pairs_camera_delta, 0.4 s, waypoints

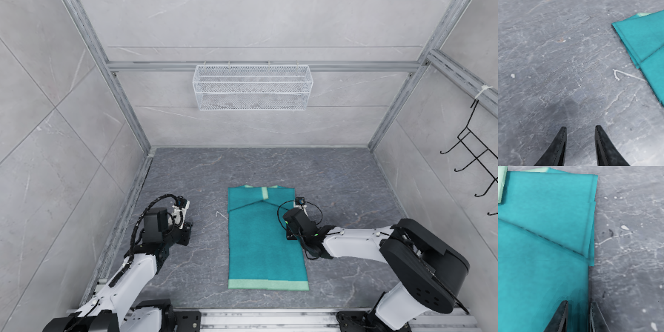R 179 221 833, -1 -2 100, 100 -2 1, 20. L -223 207 776, 18 -7 98, 96 21 -16, 30. Camera 799, 0 -64 -77

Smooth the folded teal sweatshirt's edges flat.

R: position x=+1 y=+2 z=+1 rotation rx=-0.1 ry=-0.7 rz=+0.0 grip=-9 | L: position x=+0 y=+0 z=+0 grip=+1
